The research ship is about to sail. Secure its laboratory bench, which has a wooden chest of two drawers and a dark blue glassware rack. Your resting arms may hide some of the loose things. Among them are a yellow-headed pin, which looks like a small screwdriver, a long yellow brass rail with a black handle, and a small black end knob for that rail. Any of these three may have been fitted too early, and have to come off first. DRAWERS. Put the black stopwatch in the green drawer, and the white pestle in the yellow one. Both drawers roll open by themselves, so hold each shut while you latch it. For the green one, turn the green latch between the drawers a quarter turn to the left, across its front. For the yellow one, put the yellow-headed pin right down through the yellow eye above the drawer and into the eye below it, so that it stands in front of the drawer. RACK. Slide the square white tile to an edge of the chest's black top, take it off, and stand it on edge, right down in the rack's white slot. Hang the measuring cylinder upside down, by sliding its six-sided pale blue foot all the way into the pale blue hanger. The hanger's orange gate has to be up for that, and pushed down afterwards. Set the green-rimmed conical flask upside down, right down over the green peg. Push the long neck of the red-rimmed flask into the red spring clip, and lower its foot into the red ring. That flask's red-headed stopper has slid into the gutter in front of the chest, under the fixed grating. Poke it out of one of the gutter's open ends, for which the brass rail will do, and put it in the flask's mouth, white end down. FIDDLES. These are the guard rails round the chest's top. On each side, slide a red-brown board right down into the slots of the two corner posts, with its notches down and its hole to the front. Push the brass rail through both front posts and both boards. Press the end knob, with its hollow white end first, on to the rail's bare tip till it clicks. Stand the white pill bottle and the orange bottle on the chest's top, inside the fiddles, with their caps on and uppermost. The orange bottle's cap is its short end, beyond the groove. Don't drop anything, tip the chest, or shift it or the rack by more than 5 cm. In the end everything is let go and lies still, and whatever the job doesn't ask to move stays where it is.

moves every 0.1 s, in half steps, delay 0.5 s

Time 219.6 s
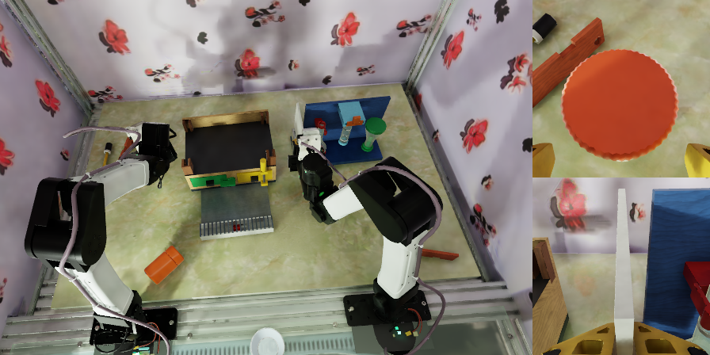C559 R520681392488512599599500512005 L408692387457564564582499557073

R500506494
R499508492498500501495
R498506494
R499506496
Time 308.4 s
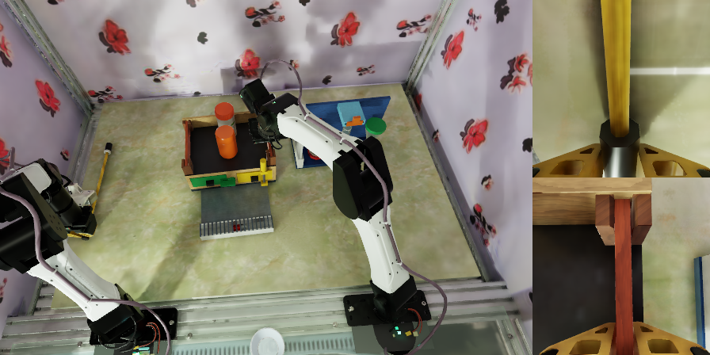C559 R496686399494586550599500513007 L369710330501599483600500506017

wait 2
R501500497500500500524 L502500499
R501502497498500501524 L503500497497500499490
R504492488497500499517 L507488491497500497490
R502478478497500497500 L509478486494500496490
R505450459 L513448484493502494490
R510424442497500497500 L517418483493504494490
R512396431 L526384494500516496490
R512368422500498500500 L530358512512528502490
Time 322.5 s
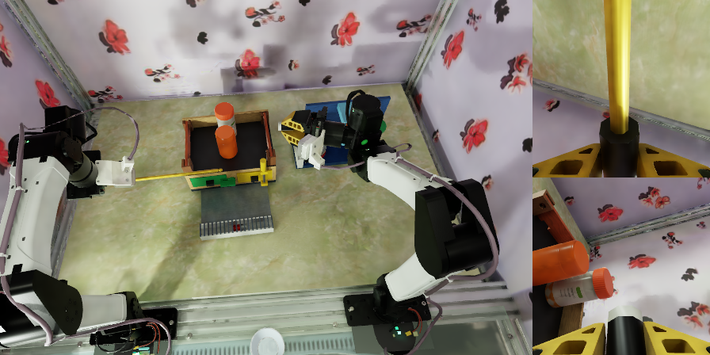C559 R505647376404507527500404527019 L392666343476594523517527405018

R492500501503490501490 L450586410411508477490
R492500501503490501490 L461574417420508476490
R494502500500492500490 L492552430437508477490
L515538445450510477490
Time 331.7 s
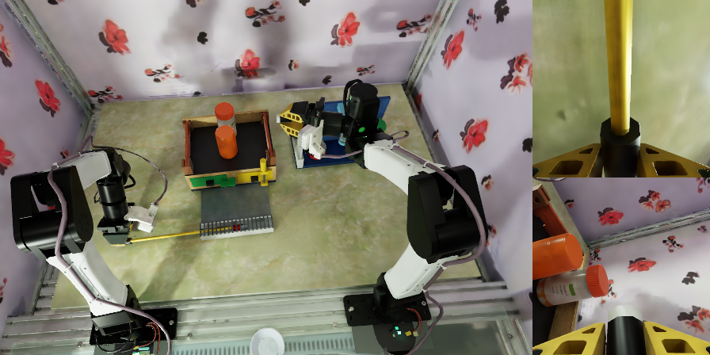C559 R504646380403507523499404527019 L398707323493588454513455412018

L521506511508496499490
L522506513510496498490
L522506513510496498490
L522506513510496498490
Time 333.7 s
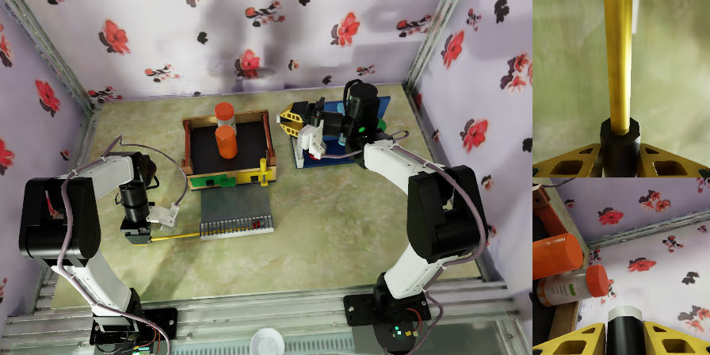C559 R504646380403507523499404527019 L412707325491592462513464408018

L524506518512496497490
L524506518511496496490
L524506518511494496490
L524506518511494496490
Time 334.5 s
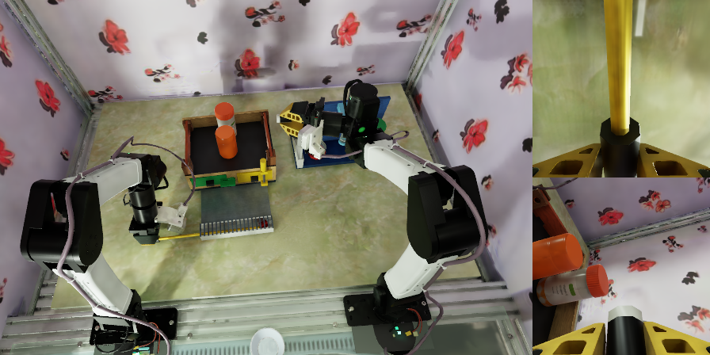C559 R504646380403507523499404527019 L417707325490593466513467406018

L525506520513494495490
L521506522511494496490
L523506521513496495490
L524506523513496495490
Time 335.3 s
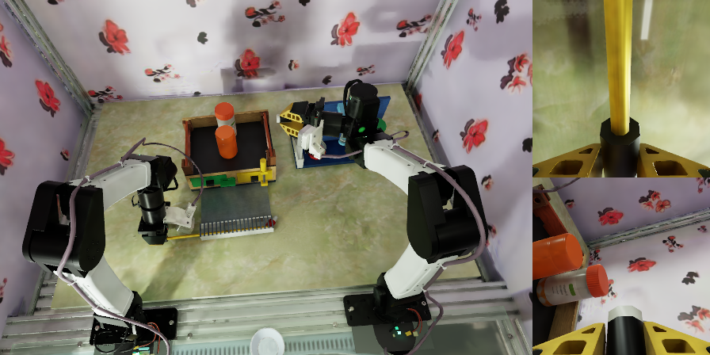C559 R504646380403507523499404527019 L422707325489594469513470405018

L528504523513496495490
L528504523513496495490
L528504523513496495490
L530504522513496495490
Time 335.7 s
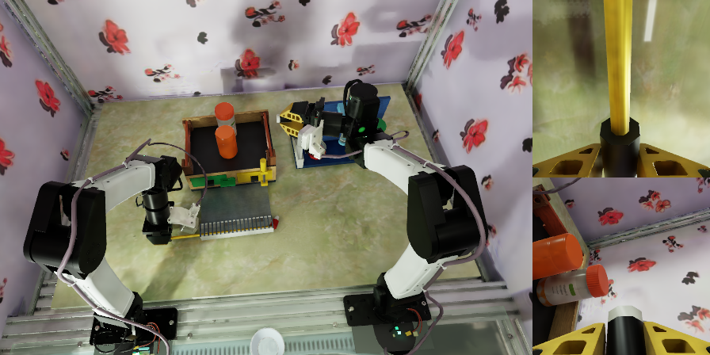C559 R504646380403507523499404527019 L425708326489595471513473405018

L530504522513496495490
L526504522511496496490
L520504522510496494490
L515504522510498494490
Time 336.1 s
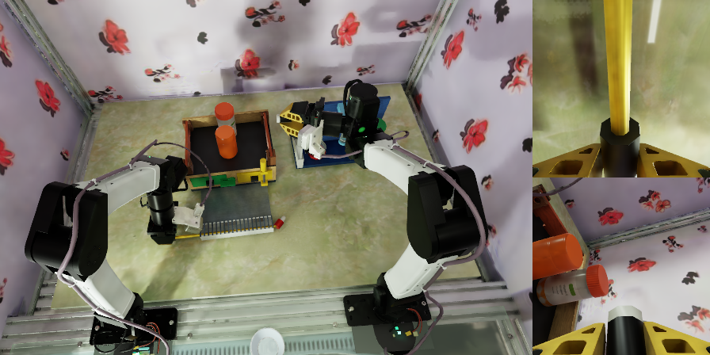C559 R504646380403507523499404527019 L428708326489596473513475404018

L513504523510498494490
L513504523509498494490
L513504523509498494490
L512504521509498494490
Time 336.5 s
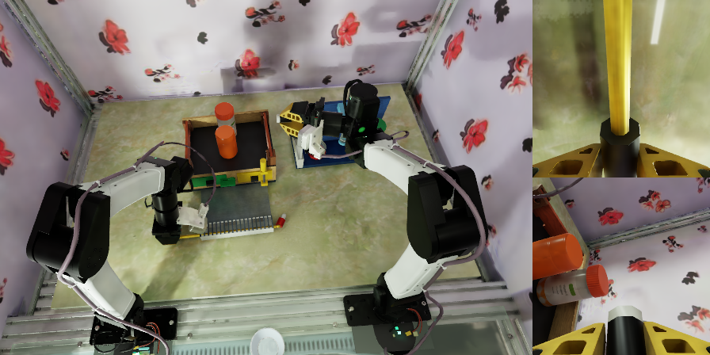C559 R504646380403507523499404527019 L430708326488596475513477404018

L509502518507498495490
L507502512
L503500507
L502500506
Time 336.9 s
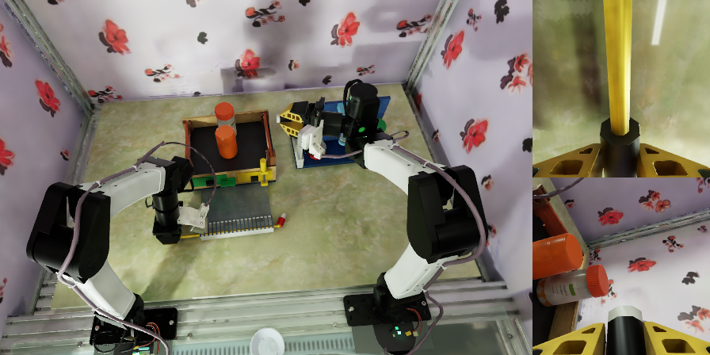C559 R504646380403507523499404527019 L431708327489596476513478403018

hold
hold
hold
R496504501491514506490 L489498500497502499490
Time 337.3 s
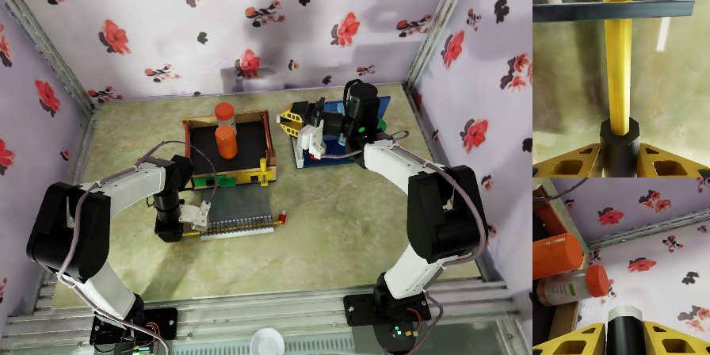C559 R504646380403507523499404527019 L432708329491597479514480403018

R493508503482526509490 L481498495494506500490
R483528479462544519490 L454498488487508499490
R474540450449558529490 L431498478482512498490
R467534421446564543490 L403498467473512498490
R470518417449572556490 L389498458467516498490
R478516421452574568490 L380498451461516500490
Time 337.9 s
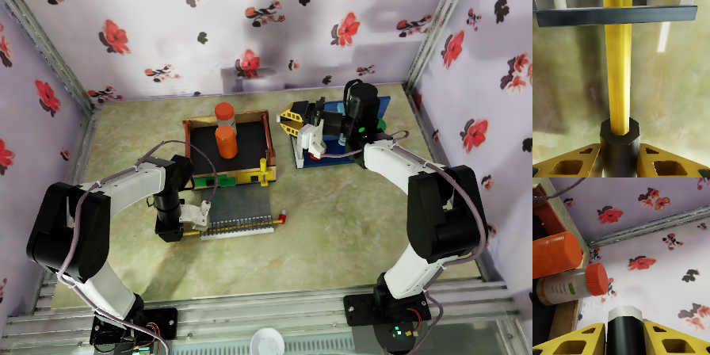C559 R505647381404507525501404529019 L432708329491597479514480403018

R485518424451576577490 L374498448457518500490
R487524423456568575490 L374494453455518500490
R486532426458560573490 L373490455455518500490
R491538445468544551490 L374486453453516501490
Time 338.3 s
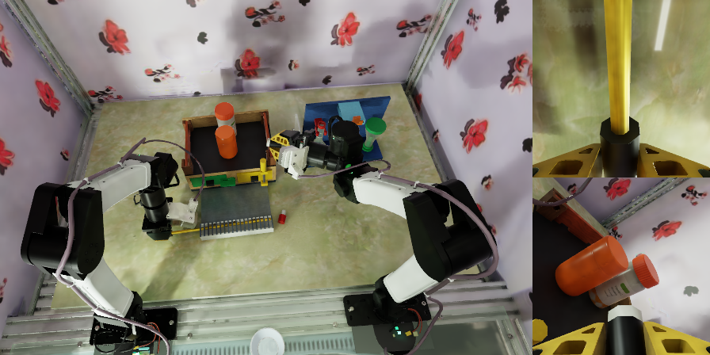C559 R497661369411512543516418556019 L423708329494597476515477404018

R497526460480530536490 L374486448452516499490
R509494484493520526490 L377484443452514497490
R513482495500512517490 L378482440449512496490
R514480499503508512490 L391470442450510494490
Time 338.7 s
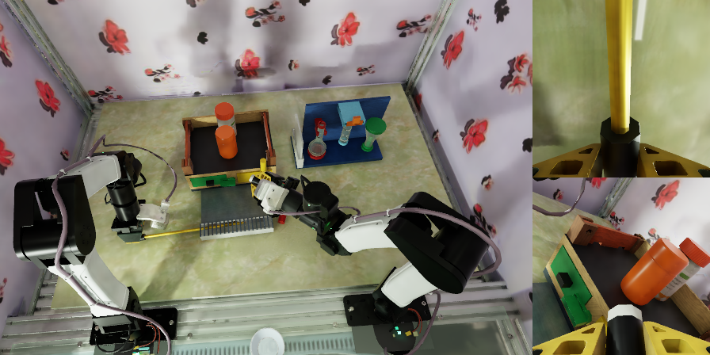C559 R485676348423510563550448569019 L402708326496592462514463408018

R513484495504504509490 L405462445453510490490
R510484494506502509490 L439440455468506491490
R510484492505502507490 L468424461481502490490
R510486492505502507490 L507418467510500492490
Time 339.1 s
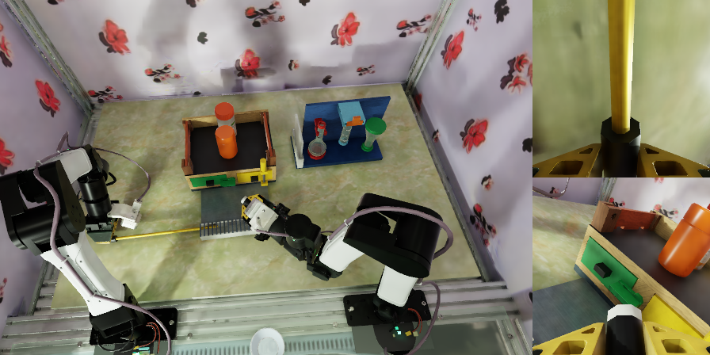C559 R483682343429511569560459568019 L385708325496587452515453413018

R510488492505502507490 L530414478539494495490
R509488494504500505490 L532410500571492500490
R506488498 L527424526591492503490
R504492499 L503442561601498506490
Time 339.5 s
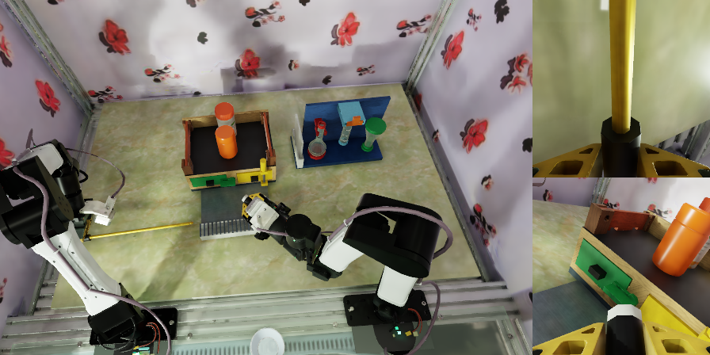C559 R483682343430509571562460567019 L370704325498585447519448417018

R502494499 L481454589605504510490
R502494499 L455450614609510520490
R500494500 L439440629612516527490
R500496500 L429438631606520534490
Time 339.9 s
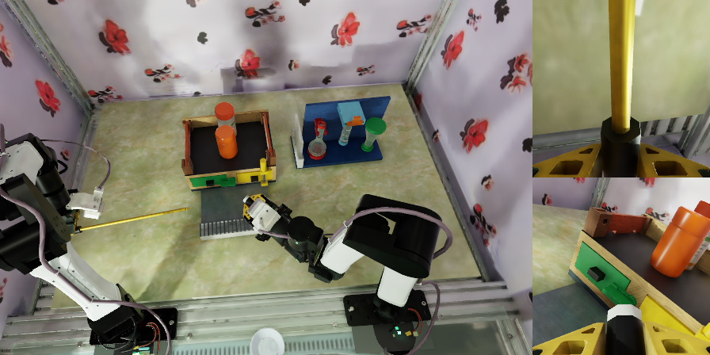C559 R484681342430507571563460567019 L371690326496596471526473407018

R500496500 L424434629601522538490
R500496500 L427446615586520539490
L432452600575518537490
L442472581557514531490
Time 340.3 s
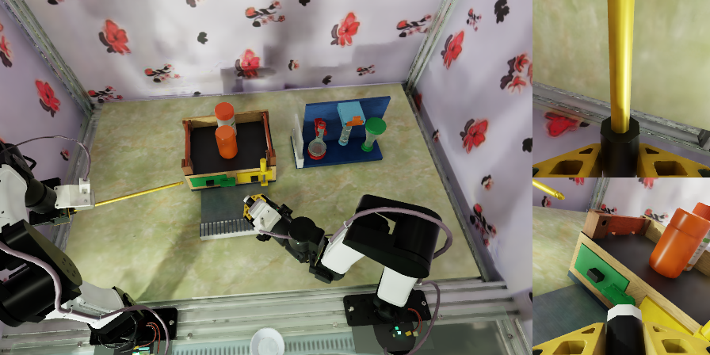C559 R484681342430507571563461567019 L369680336490597523528525407018

L446492566543510526490
L467524547518506514490
L487544533500502504490
L501534525494502500490
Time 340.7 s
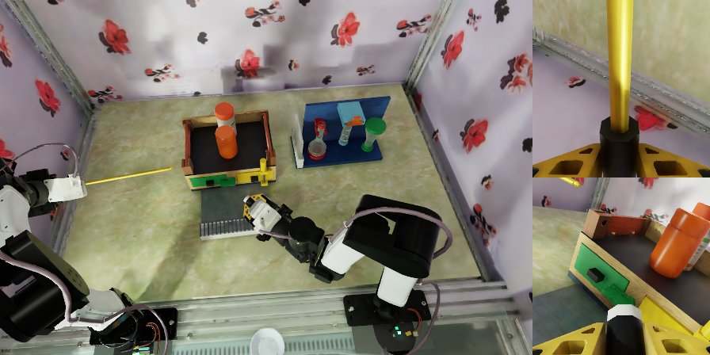C559 R484681342430507571563461567019 L361676351482577561518563425018

L506524521494502500490
L497512514
L488506507498496505490
L483502507498494505490
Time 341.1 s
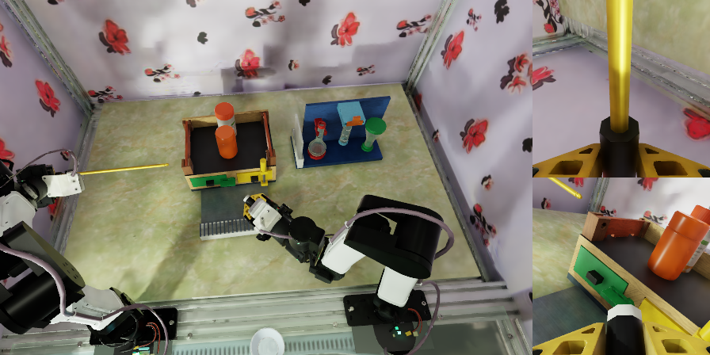C559 R484680342430506571564461566019 L356677359480566573510575435018

L481502505498494507490
L481502507498494507490
L481500507500494506490
L481498507500496506490
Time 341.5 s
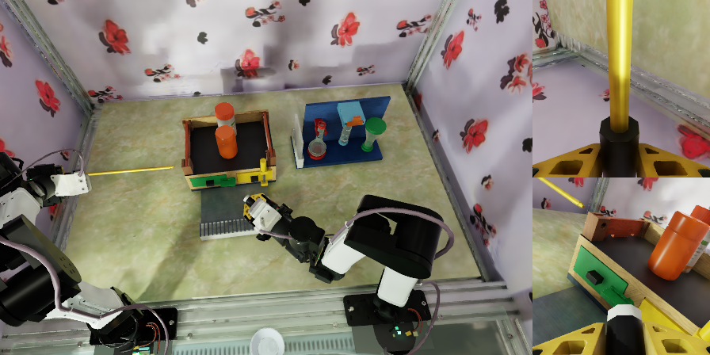C559 R484680342430506571564461566019 L359680361484568572509573433018

L486492508502496506490
L488490507504498505490
L491490506
L495494504
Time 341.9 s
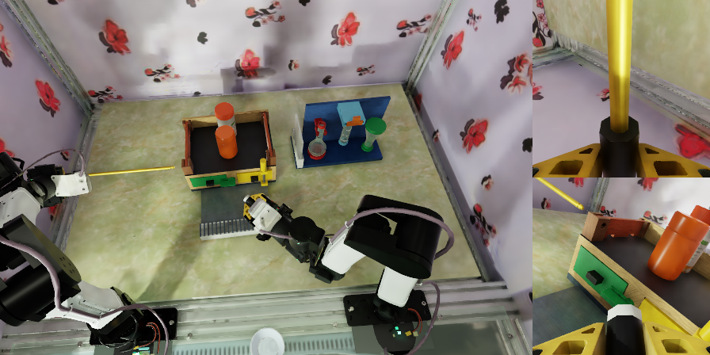C559 R484680342430506571564461566019 L359681360483569571510572432018

L497496503
hold
hold
hold
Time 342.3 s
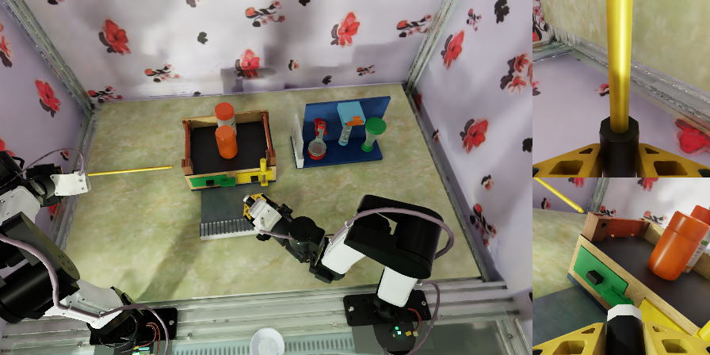C559 R484680342430506571564461566019 L357681361481569570509572431018

hold
L506504498497498497490
L512508497491498495490
L516512496489498494490
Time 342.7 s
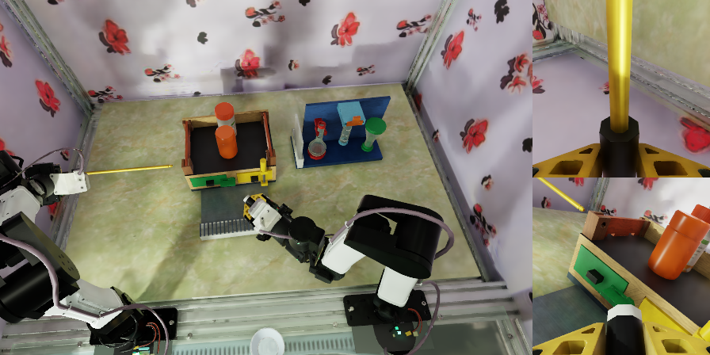C559 R484680342430506571563460566019 L357680362480568571509573432018

L520518492484498491490
L519522488486496491490
L520526486483496489490
L523524487483496489490
L526524490480496488490
L523522489483498489490
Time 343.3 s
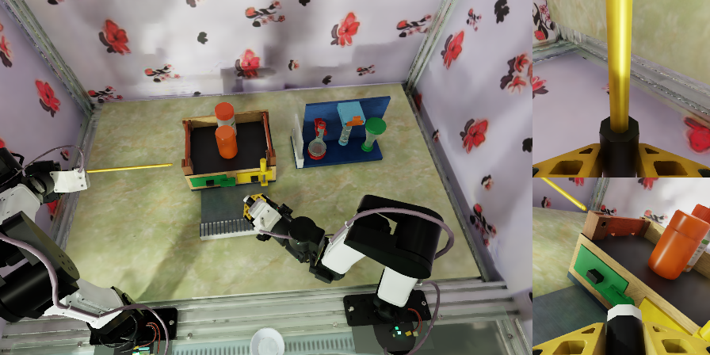C559 R484680342430506571563460566019 L357679363480568570508573432018

L518518486486498491490
L514516486489498494490
L510516487491498493490
L511514489491498495490
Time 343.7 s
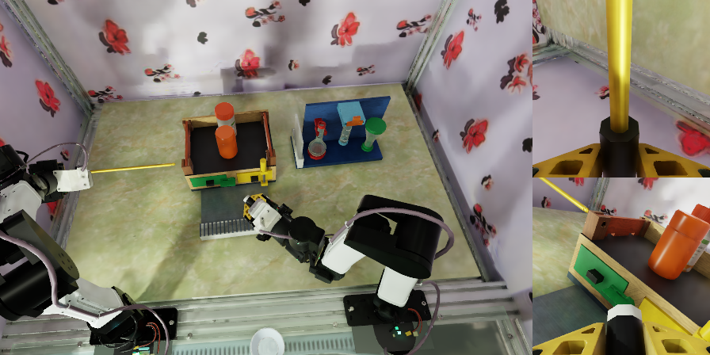C559 R484680342430506571563460566019 L359681363481572567510570429018

L511514489491498495490
L510514487493498494490
L510514487493498494490
L510514487493498494490
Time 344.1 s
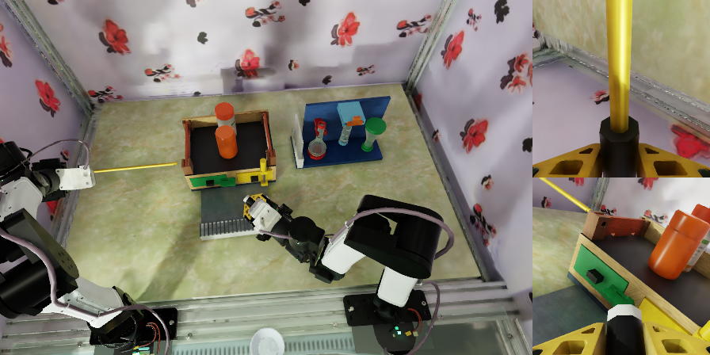C559 R484680342430506571563460566019 L360681363482574565511567427018

L510514487493498494490
L508512488494498496490
L513510490490498497490
L517508493488500498490
L517506495488500498490
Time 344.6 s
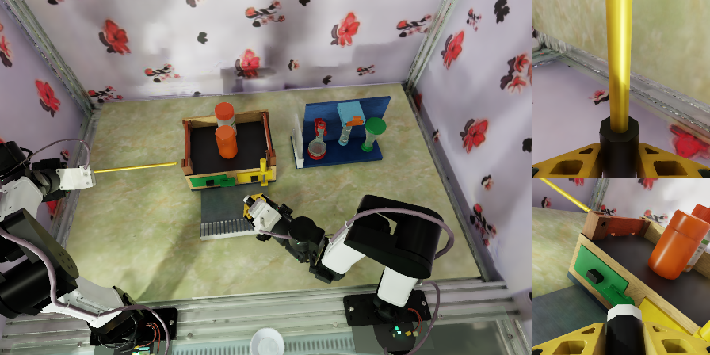C559 R484680342430506571563460566019 L360682363482574565511567426018

L514498499490500497490
L512494502491498499490
L512496502491498499490
L513500501491498499490
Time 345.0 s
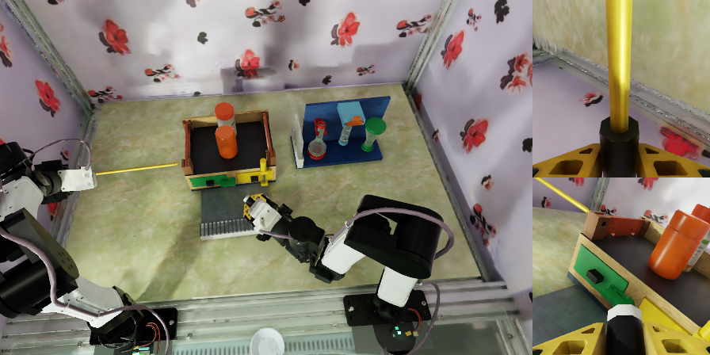C559 R484680342430506571563460566019 L362684361484578561513563423018

L516500502490498497490
L516500502490500497490
L513498501491500499490
L513500501491498499490
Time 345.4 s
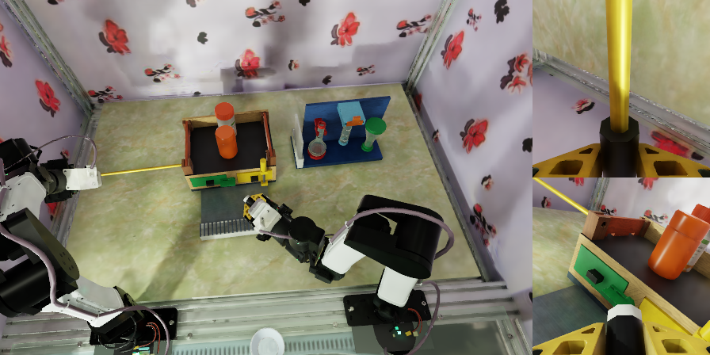C559 R484680342430506571563460566019 L365683361484580557513559421018

L516500502490498497490
L516500502490498497490
L513500501493498498490
L513500499493498498490
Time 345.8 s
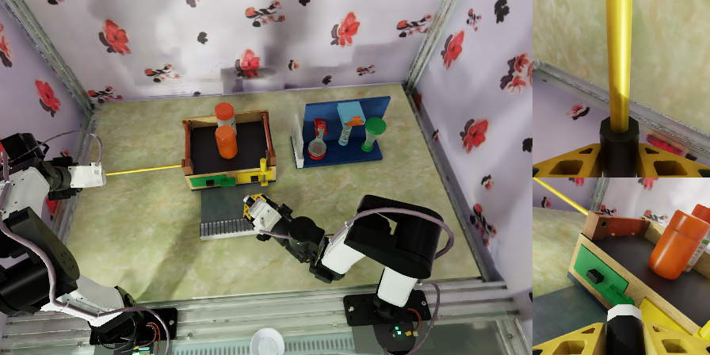C559 R484680342430506571563460566019 L367684362484583553514555418018

L513498501493498498490
L514496503493500498490
L514498503491500499490
L516500502493498498490
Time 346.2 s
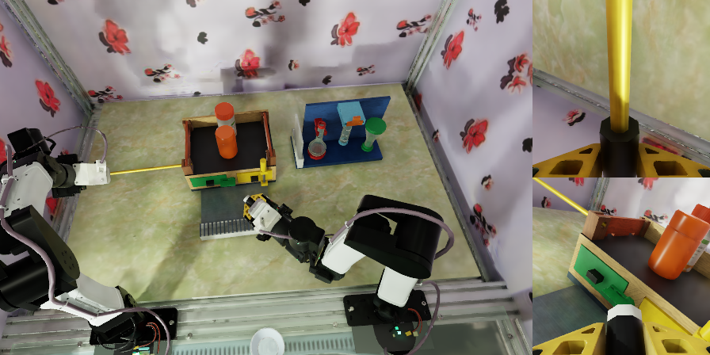C559 R484680342430506571563460566019 L371684362485586549514551415018

L513500501493498498490
L513500501493498498490
L513498501493498498490
L516500502493498498490
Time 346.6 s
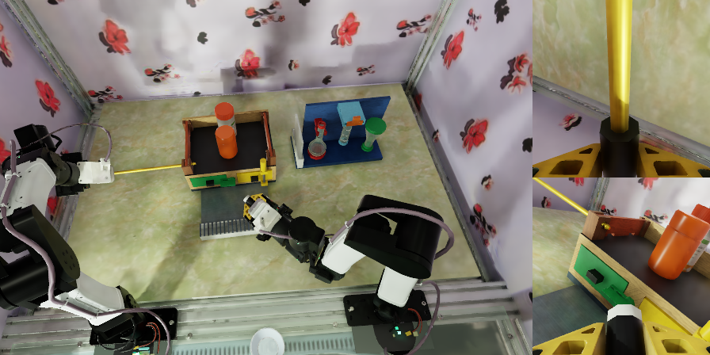C559 R484680342430506571563460566019 L373683362485587546514548413018

L516500502493498498490
L516500502493498498490
L512498502493498498490
L511498500493498498490
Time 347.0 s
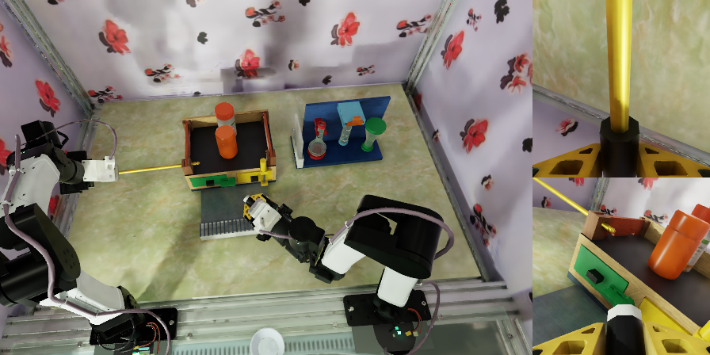C559 R484680342430506571563460566019 L376683363486589543514545412018

L512498502493498498490
L516500502493498498490
L519500503
L518500502495498498490
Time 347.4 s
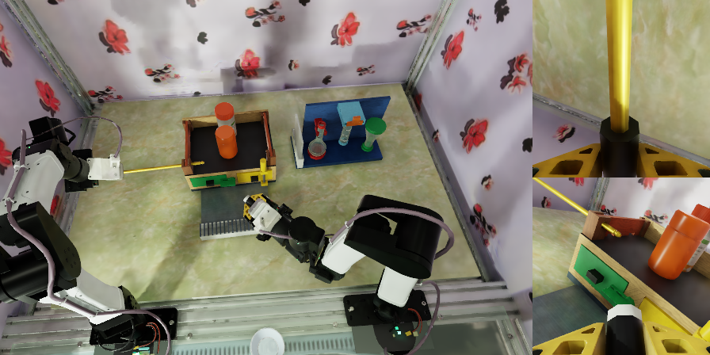C559 R484680342430506571563460566019 L379684363486591540515541410018

L512500502
L512498502496498500490
L512498504496500500490
L515498505494500500490
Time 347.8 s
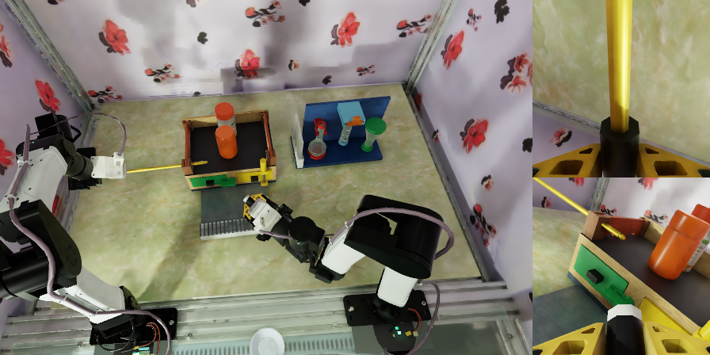C559 R484680342430506571563460566019 L381684363487592537515539409018

L517498504493500498490
L516500502493498498490
L513500499
L513500499
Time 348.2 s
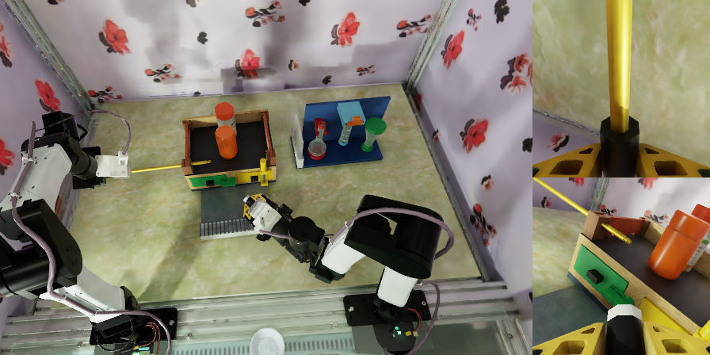C559 R484680342430506571563460566019 L384684363487593535515536408018

L513500501496498500490
L514498503
L517498504
L516498502496498500490
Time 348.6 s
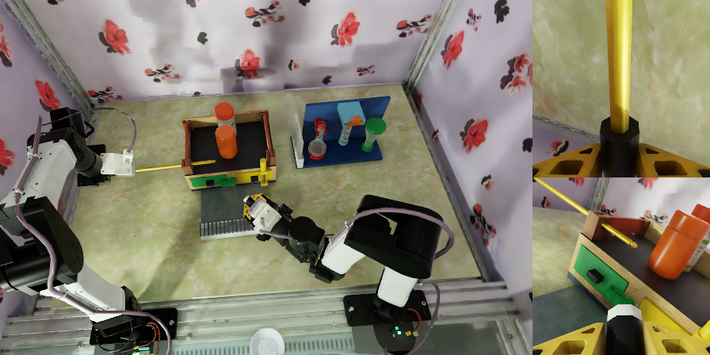C559 R484680342430506571563460566019 L386683364487594532515534407018

L516500502
L514498503494500500490
L514500503
L514500503496500500490
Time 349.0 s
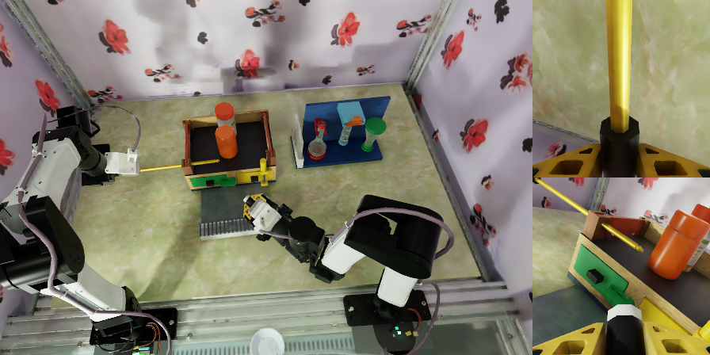C559 R484680342430506571563460566019 L389684364488594530515532407018

L516500502496498500490
L516500502
L516500502496498500490
L514500503
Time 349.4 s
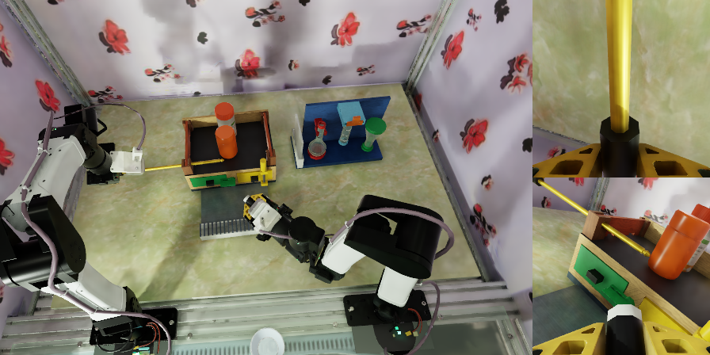C559 R484680342430506571563460566019 L392683364488595529515530406018

L514498503496498500490
L514498503
L514498503496500500490
L516500502
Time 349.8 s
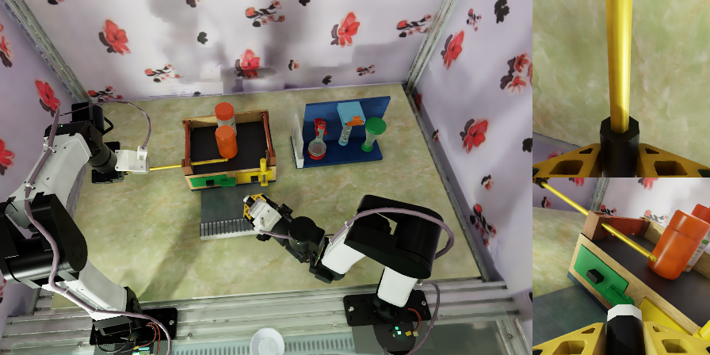C559 R484680342430506571563460566019 L395683365488596527515529405018

L517500504
L519500503
L517498504496500500490
L517498504
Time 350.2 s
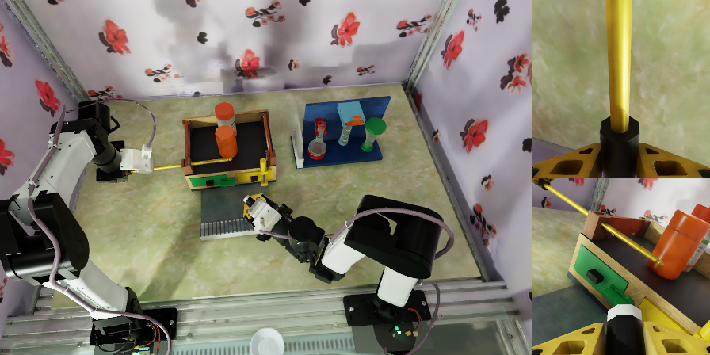C559 R484680342430506571563460566019 L398683365488596525515527405018

L514498503
L516498502
L516498502
L517498504498498501490
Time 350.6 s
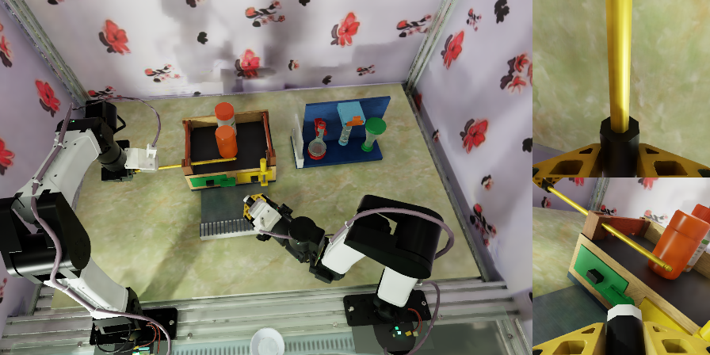C559 R484680342430506571563460566019 L401684366489596524515526405018

L517500504
L517500504497500499490
L515500505
L515498505
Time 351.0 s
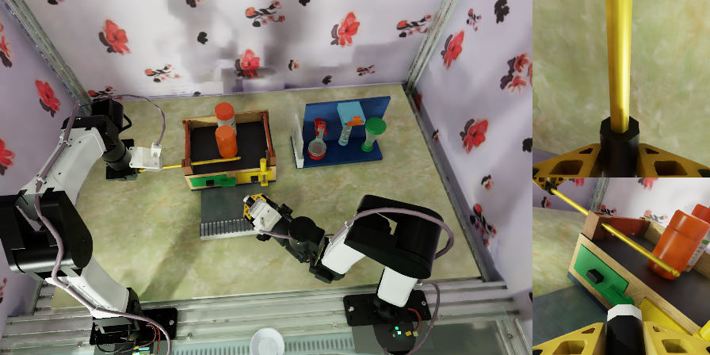C559 R484680342430506571563460566019 L404683366489597523515525404018

L517498504
L519498503498500501490
L517498504
L515498505
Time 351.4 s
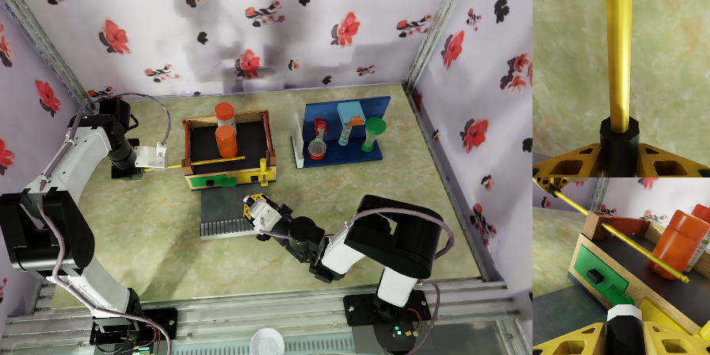C559 R484680342430506571563460566019 L407683366489597522516524404018

L515498505
L515498505498500501490
L517498506
L517498506
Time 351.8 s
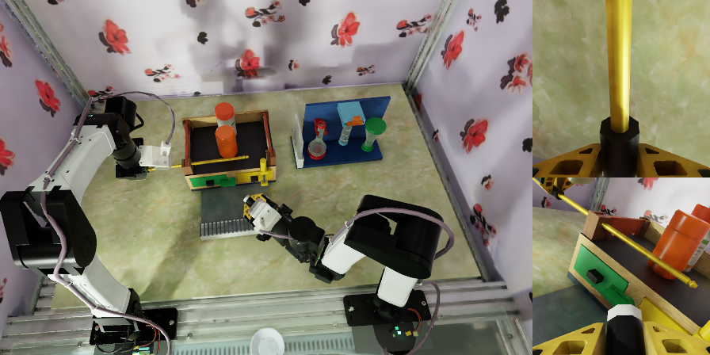C559 R484680342430506571563460566019 L410683367489597522516523404018

L517498504
L515498505
L515498505
L515498505
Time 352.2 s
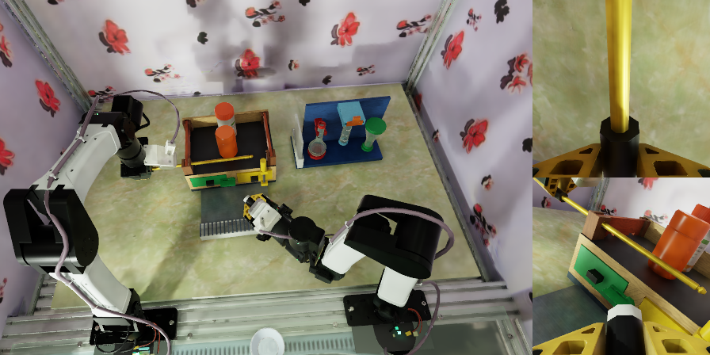C559 R484680342430506571563460566019 L413683367489597521516523404018

L517498506498502501490
L517498506
L517498506
L510498503
